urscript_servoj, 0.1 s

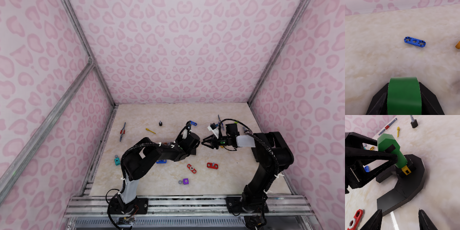R joints 4 105 46 4 -61 -19, 340 -131 63, 20 89 -41, 76 -40 -51, 46. L joints -52 112 61 12 -36 -24, 374 -21 76, 84 -13 -52, -16 -99 -1, 39. Camera -133 67 872, 66 0 -75, -1 -100 -1
servoj([0.0726, 1.8351, 0.7972, 0.0633, -1.0606, -0.3253]) # right
rq_move(129) # right
servoj([-0.9158, 1.9611, 1.0689, 0.2147, -0.6295, -0.4224]) # left
rq_move(147) # left

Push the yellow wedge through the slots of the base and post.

rq_move(131) # right
servoj([-0.9457, 1.8981, 1.0445, 0.2017, -0.6731, -0.4488]) # left
rq_move(145) # left
